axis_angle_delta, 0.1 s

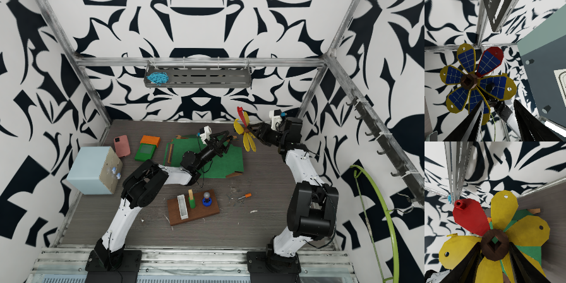R 464 -238 268, 66 69 -31, 20 -55 -81, 45. L 423 -133 274, 46 -74 49, -27 41 87, 53. Camera -114 -63 914, 62 0 -78, 1 -100 1

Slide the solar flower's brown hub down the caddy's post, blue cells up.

right position: -1.9 1.7 3.7; rotation: 0.78 -0.54 0.33 6.3; gripper: 0.0
left position: 0.0 0.0 0.0; rotation: -0.67 -0.74 0.03 0.1; gripper: 5.4
